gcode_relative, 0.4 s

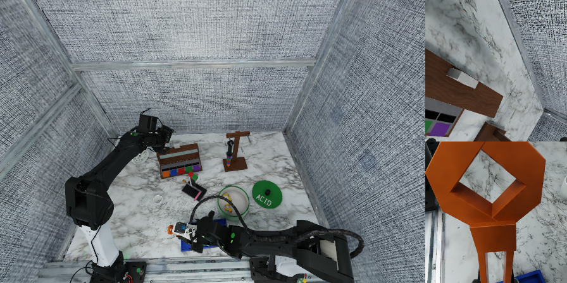R 107 57 102, 18 84 -52, 98 -19 3, 21. L 514 134 203, 61 -36 -71, 59 -40 70, 86. Camera -61 -66 846, 66 -1 -76, -3 -100 -1

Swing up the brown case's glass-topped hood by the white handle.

T1 G91 G1 X0.4 Y-0.4 Z-0.3 A-0.1 B0.1 C0.0 S36.6
